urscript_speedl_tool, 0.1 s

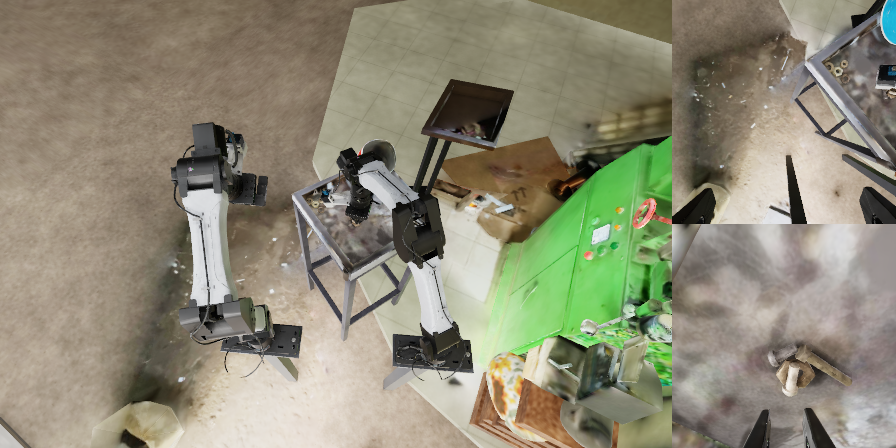R 76 941 561, 2 100 -3, 28 2 96, 22. L -213 687 478, 5 88 46, 100 -1 -9, 95. Camera 988, 1 87 50, 100 -1 0

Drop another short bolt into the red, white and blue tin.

speedl(in_tool([0.009, 0.016, 0.031, -0.02, 0.09, 0.01]), a=5) # right
rq_move(198) # right
speedl(in_tool([0.000, 0.000, 0.000, 0.00, 0.00, 0.00]), a=5) # left
rq_move(0) # left
